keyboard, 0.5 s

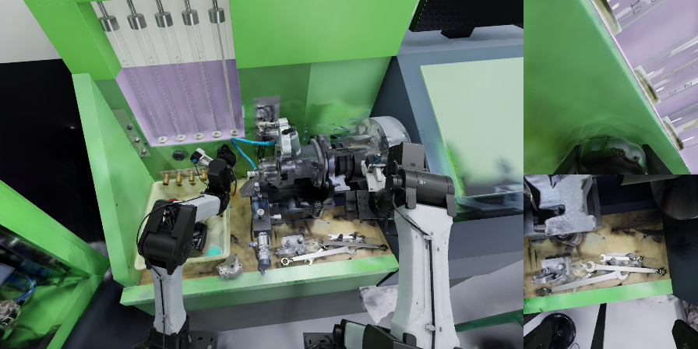R 254 525 332, 1 90 44, 100 0 -2, 95. L -170 616 659, -10 1 99, 53 -84 7, 47. Camera 830, -2 75 66, 100 3 0

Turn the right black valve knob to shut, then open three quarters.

L> i3 q1 l30 z20
